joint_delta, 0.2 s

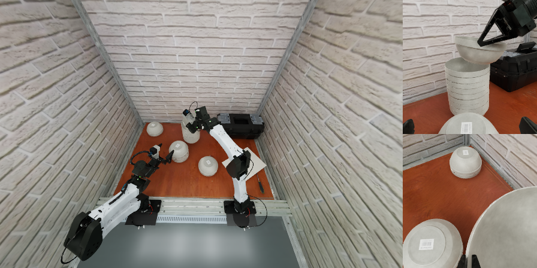R joints 34 117 126 -47 -19 -17, 438 46 301, 44 68 -59, 85 -52 3, 5. L joints -21 46 13 38 7 1, 286 171 250, 87 -48 9, -48 -88 -3, 93. Camera -112 -50 877, 64 0 -77, 1 -100 1

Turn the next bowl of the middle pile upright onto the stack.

R514356346434403348495 L542571723155600570500
